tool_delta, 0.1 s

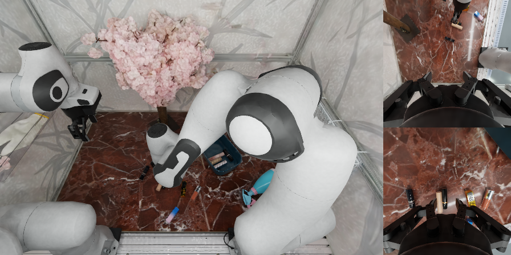R -120 806 391, 0 100 -1, 93 0 -37, 52. L -389 544 449, -2 100 1, 2 1 -100, 85. Camera 872, -1 76 65, 100 1 0

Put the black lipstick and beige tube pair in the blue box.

R492493505500501498500
